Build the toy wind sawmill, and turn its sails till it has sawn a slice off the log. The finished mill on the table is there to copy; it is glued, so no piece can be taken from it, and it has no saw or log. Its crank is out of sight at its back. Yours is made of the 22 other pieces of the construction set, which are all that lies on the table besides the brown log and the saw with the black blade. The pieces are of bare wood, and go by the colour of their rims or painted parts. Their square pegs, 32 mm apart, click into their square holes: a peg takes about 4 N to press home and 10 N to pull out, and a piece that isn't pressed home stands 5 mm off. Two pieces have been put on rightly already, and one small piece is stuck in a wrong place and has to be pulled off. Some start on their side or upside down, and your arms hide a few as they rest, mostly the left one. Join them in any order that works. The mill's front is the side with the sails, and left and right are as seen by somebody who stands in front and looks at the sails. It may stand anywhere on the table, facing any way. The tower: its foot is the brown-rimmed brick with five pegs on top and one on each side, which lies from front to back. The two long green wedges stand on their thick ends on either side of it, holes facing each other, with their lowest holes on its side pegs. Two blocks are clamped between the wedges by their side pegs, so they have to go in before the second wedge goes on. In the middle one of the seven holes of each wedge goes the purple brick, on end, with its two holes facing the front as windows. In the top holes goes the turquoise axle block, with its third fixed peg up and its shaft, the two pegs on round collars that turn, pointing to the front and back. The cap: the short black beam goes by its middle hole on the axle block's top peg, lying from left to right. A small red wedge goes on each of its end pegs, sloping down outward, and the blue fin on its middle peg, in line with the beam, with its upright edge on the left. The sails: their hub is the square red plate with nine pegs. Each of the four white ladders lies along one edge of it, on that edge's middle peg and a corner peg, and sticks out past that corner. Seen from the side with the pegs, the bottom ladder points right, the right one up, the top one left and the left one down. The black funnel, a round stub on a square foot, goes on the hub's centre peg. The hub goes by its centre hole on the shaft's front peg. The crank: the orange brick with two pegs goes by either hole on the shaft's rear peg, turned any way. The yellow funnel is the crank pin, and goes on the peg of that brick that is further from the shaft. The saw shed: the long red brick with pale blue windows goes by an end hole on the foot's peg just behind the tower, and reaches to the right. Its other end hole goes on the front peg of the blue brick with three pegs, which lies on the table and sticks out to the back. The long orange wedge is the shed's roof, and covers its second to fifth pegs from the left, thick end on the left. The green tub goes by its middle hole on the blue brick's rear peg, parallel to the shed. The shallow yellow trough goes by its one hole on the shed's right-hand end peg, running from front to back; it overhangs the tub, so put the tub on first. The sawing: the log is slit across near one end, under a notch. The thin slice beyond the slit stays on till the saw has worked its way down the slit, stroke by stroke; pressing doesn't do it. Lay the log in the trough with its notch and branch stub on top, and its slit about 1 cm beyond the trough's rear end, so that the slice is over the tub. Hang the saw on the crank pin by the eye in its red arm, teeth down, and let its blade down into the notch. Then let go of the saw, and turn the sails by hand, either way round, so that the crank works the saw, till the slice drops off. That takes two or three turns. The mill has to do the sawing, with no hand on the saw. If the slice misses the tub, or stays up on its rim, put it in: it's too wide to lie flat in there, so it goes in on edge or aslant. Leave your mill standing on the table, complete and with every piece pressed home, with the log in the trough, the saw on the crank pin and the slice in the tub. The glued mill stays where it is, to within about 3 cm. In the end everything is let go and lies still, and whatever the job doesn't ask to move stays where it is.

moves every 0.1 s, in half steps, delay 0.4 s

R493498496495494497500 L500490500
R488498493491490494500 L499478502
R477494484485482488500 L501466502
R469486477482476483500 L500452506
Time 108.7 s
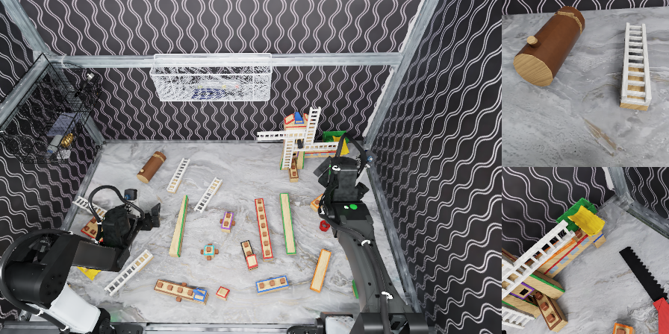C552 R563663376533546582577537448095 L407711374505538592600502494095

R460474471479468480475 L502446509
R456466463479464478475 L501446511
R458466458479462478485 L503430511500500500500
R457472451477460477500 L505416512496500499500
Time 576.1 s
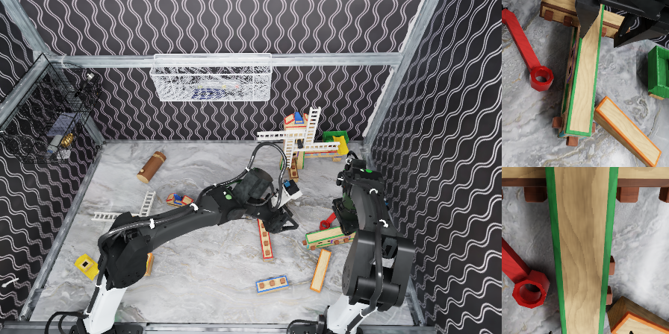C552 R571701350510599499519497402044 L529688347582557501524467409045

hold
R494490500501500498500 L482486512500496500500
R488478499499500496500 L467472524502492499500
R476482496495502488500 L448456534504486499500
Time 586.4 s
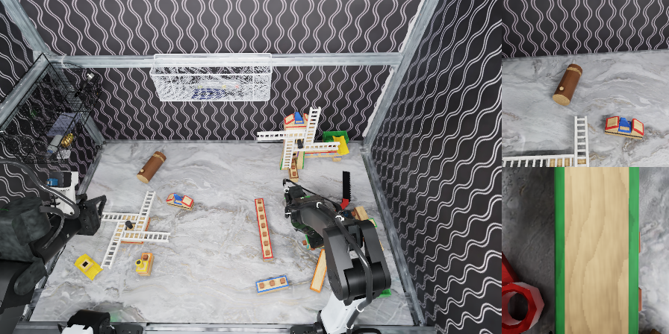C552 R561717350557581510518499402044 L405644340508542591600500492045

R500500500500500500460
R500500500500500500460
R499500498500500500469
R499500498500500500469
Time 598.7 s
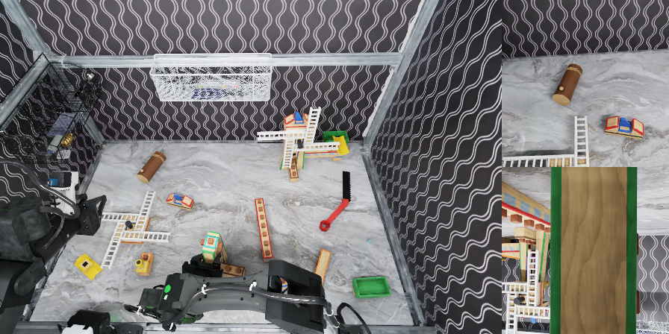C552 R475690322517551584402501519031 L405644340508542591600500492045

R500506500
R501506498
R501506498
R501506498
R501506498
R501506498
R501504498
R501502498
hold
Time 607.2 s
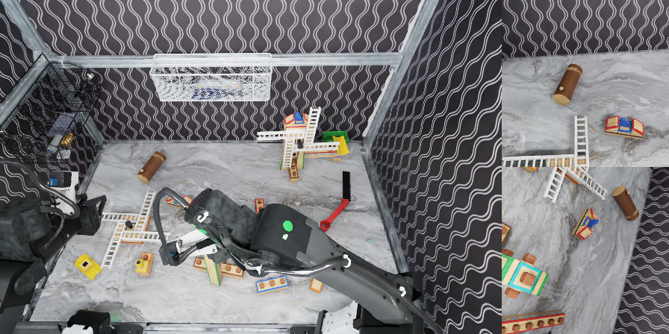C552 R475637317449569551476432569045 L405644340508542591600500492045

R507392566521534553500
R509410573521538545500
R514426578521542539500
R508430570519536536500
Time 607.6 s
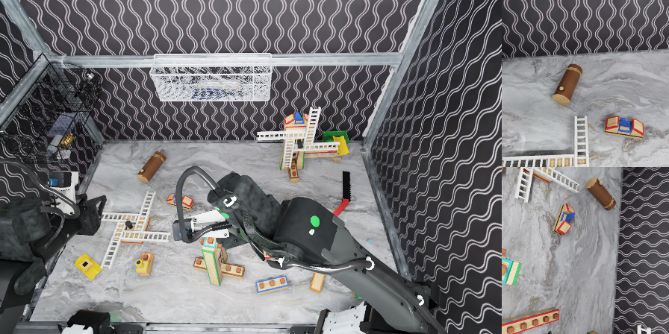C552 R482630323448563558494430571045 L405644340508542591600500492045

R507448574516538533500
R505462580512542532500
R499458572514536533500
R496472576511536530500
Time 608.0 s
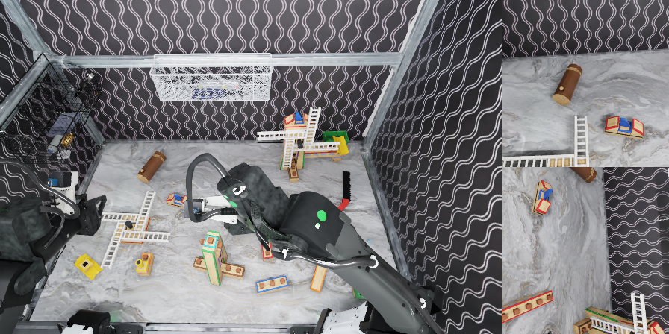C552 R488629330458561567508429570045 L405644340508542591600500492045

R494482577508538531500
R491478572510534532500
R487490573506534531500
R484500574504534530500
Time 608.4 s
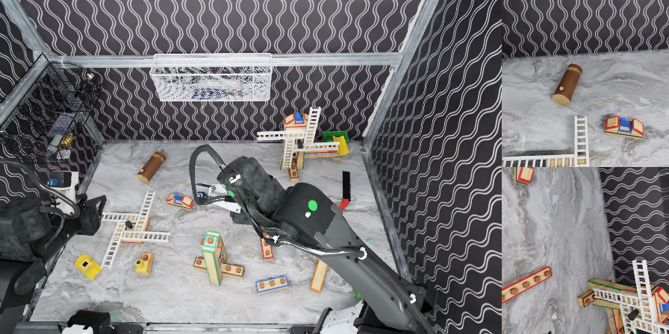C552 R493633337472565571518431570045 L405644340508542591600500492045

R481496571506532531500
R478506573504532532500
R475514572501532533500
R474506567505528535500
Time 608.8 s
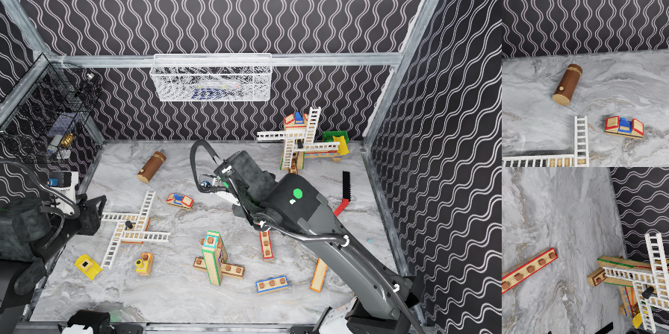C552 R497640342485571569527436572045 L405644340508542591600500492045

R470518566501530533500
R466528565497530534500
R465520563501526533500
R466530565499528533500
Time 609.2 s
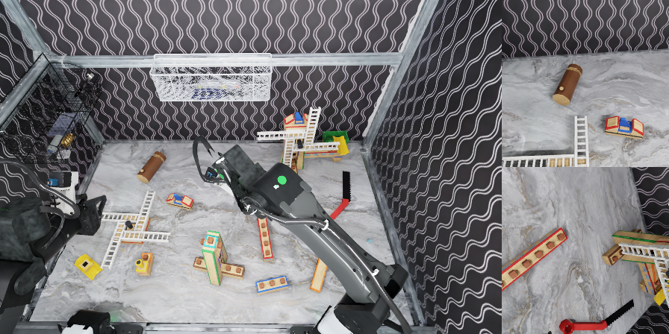C552 R500649347497578563537443573045 L405644340508542591600500492045

R465534563497530534500
R463520561503526534500
R463532561499528533500
R463540561497532534500
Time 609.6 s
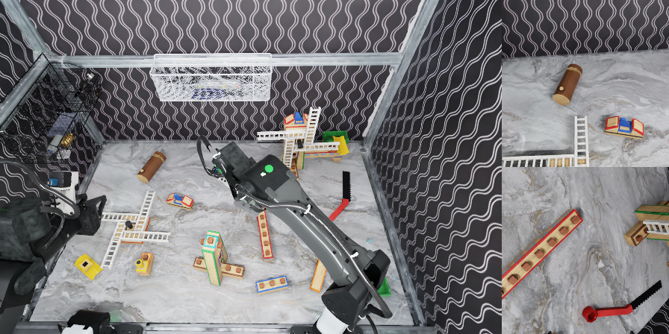C552 R501658350506585552547452574045 L405644340508542591600500492045

R467552560493536533500
R467562562489540532500
R468562558489542532500
R469562554490542530500
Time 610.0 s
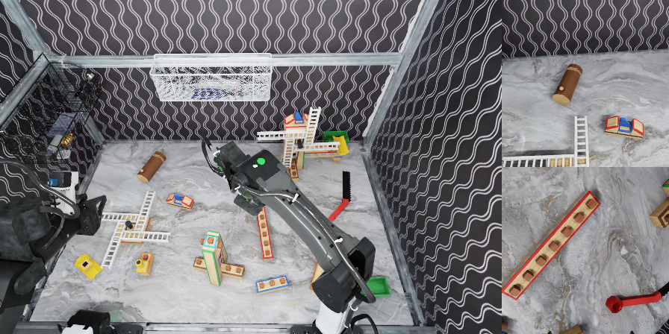C552 R503667352511591539558462572045 L405644340508542591600500492045

R470558552492544529500
R472558550492544529500
R473560549493544527500
R474562549493546525500
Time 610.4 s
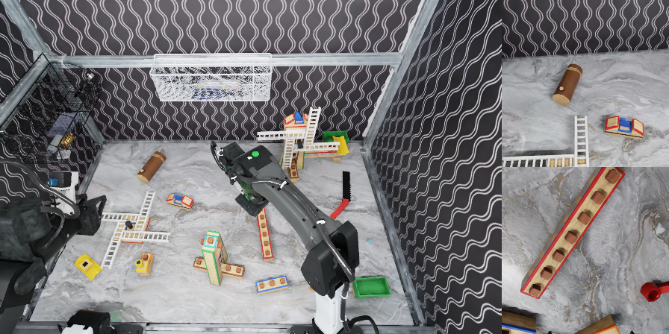C552 R504678353515596522570474566045 L405644340508542591600500492045

R477562546494546523500
R478564544492546521500
R480564542493546519500
R481564539491544516500
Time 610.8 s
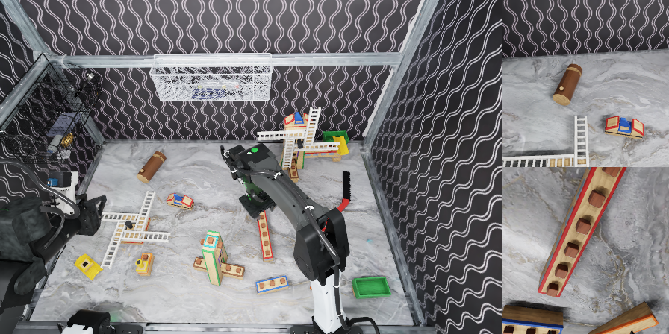C552 R507690352516599499585487551045 L405644340508542591600500492045

R479548538498534514500
R481542532500530515500
R482536528503526513500
R484536529503524511500
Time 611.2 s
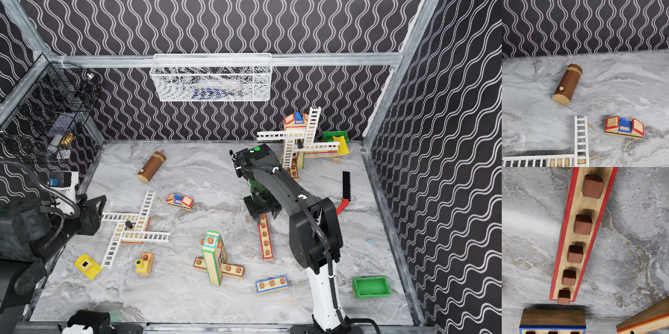C552 R508699352514597482594493534045 L405644340508542591600500492045

R486542527504518509500
R487544525506512510500
R487542525510508511500
R483540531513506512500
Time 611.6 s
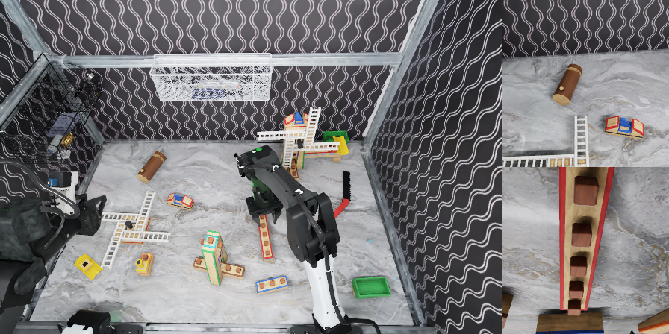C552 R508703352510596474598496521045 L405644340508542591600500492045

R481540540517506513500
R477540546521506514500
R476536552525506515500
R475532555527506515500
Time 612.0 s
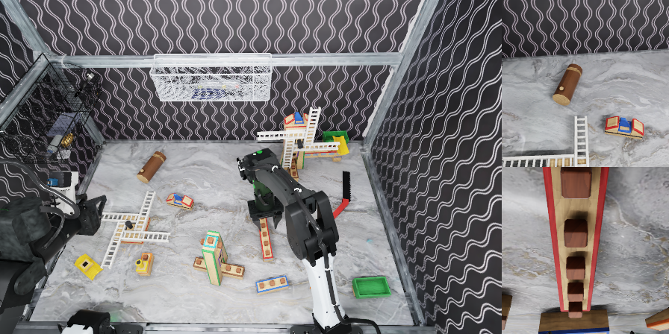C552 R509707349511594467598495517045 L405644340508542591600500492045

R474526559527504515500
R471524561528504518500
R472522559526504517500
R474522559526504517500
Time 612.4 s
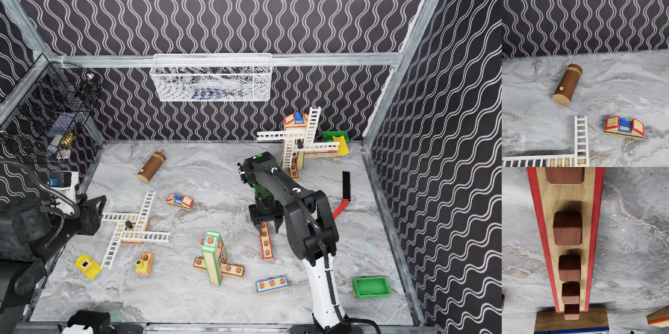C552 R510709347512593464598494517045 L405644340508542591600500492045

R474520557525504515500
R478518552524502513500
R480516544522502510500
R482514537518500509500
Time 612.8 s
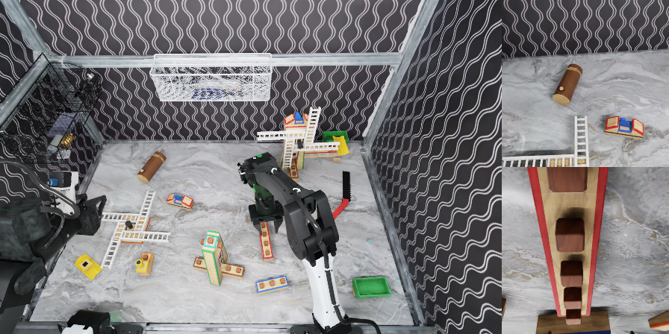C552 R510709347511593465598495516045 L405644340508542591600500492045

R486510529514500508500
R489504524511500505500
R494500515507500504500
R496498507
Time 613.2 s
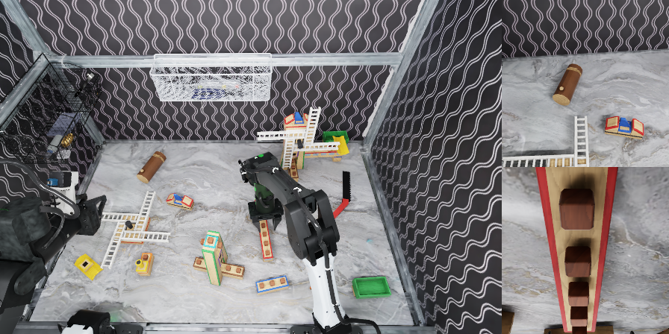C552 R508711351507595470599497515045 L405644340508542591600500492045

R499498504
hold
hold
hold
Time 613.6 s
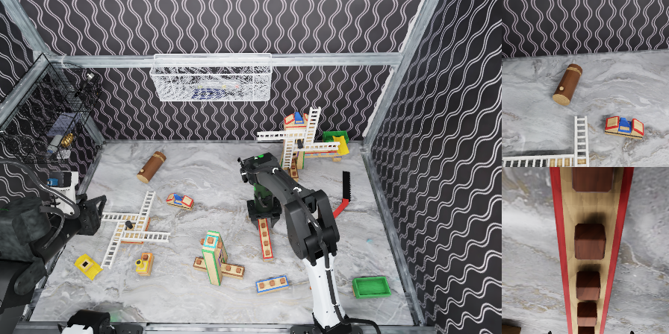C552 R507712354505597474599499515045 L405644340508542591600500492045

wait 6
R499510496
R498522491
R498536485
R496540482
R494530490
R492522498508500502500
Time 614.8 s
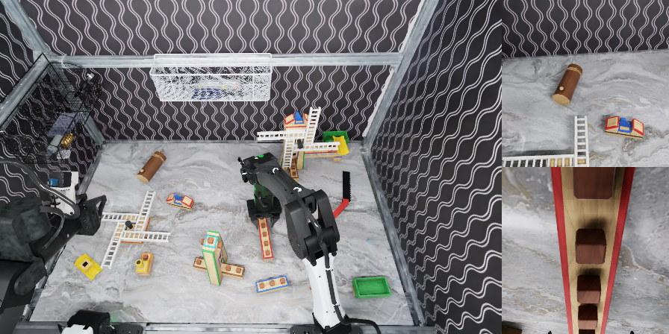C552 R507713354504597475599500514045 L405644340508542591600500492045

R491518502508500502500
R492518498506500502500
R492514498
R495514497
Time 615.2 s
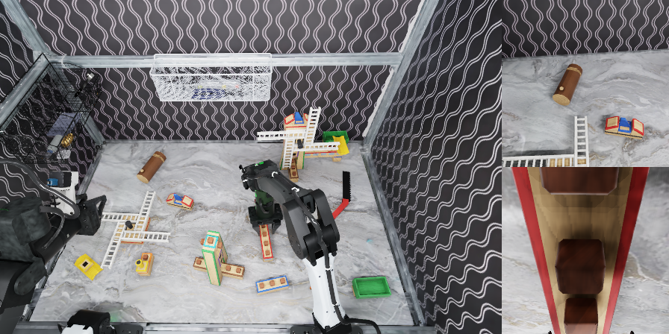C552 R508719351505596472599499514045 L405644340508542591600500492045

R493516494
R493516494
R493512494
R493508496
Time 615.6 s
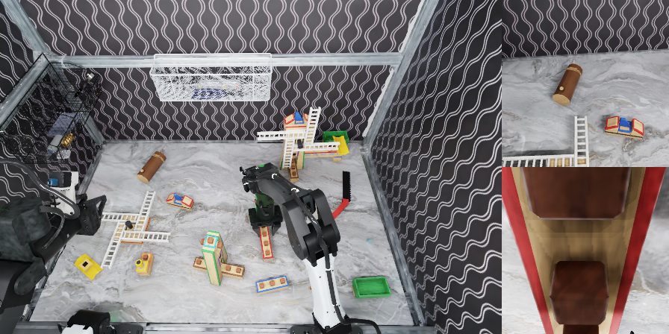C552 R508721351505596474599499514045 L405644340508542591600500492045

R493506496
R493504496
R493502494
R493502494
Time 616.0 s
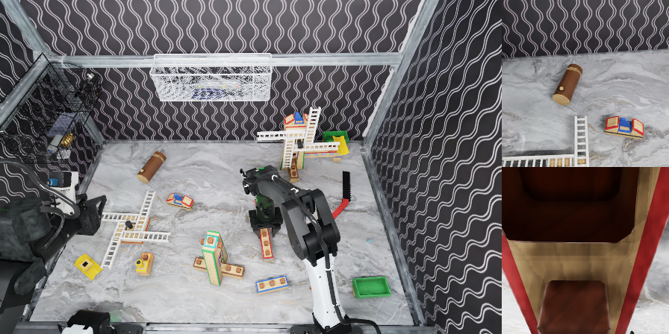C552 R508723351504596474599499514045 L405644340508542591600500492045

R495500495
R497500495
hold
hold
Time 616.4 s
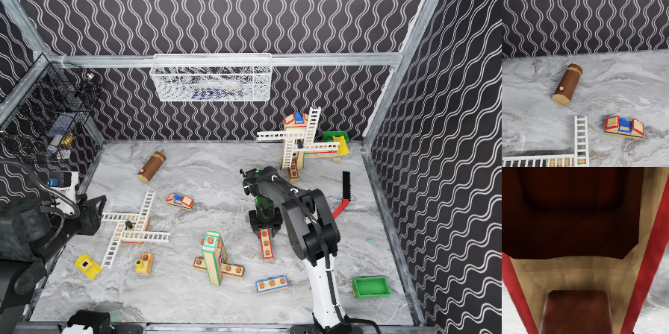C552 R508724351504597475599499514045 L405644340508542591600500492045

R501500498498500499460
R501500498498500499460
R501502498498500499470
R502502499498500499469
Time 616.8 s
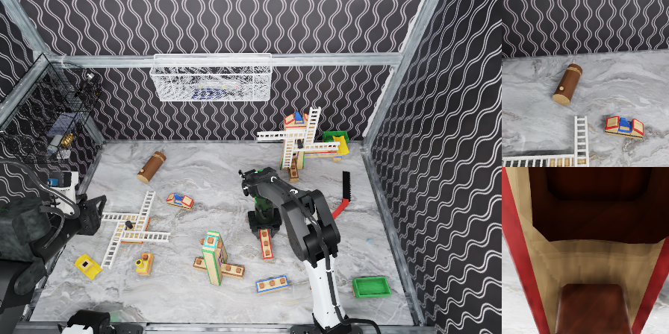C552 R507724351504597475599499514045 L405644340508542591600500492045

R502500499498500499469
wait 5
R502490501
R502480501
R502460501
R501444502
R529428514507490504490
R559418520511478505490
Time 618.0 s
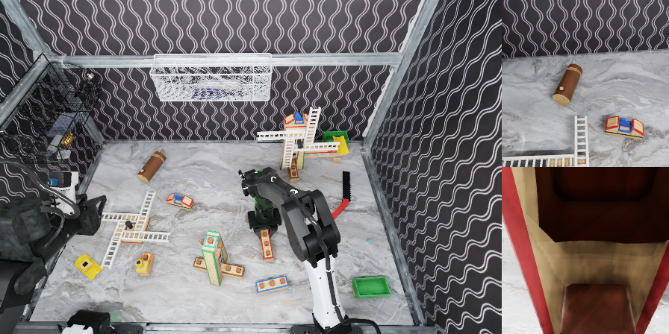C552 R507723350504597475599500514032 L405644340508542591600500492045

R584424520513468506490
R598436522513464506490
R590454518514462504490
R589472507510458501490
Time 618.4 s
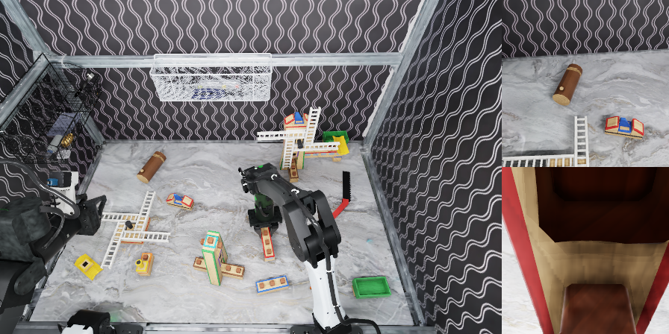C552 R509718349505596473599500516032 L405644340508542591600500492045

R589482499508454500490
R582486501508456500490
R586488502511456499490
R588488505513454499490
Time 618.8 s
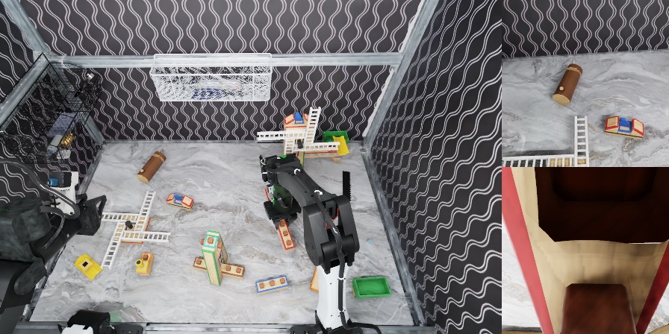C552 R522709352504598479596502528032 L405644340508542591600500492045

R578492504513458499490
R580494503511458499490
R583496499511456497490
R575498499511460497490
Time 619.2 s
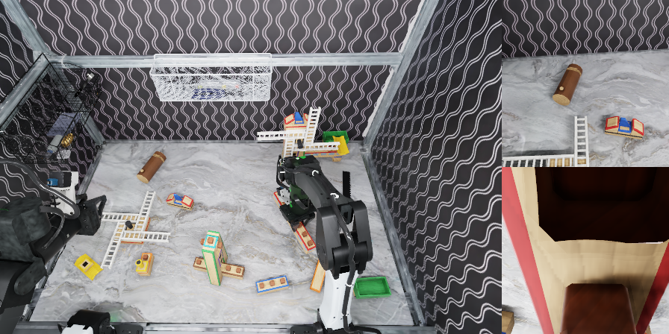C552 R534708350507598479590503543032 L405644340508542591600500492045

R578500494509458496490
R581504493510456494490
R574508493508458494490
R576516487506458493490
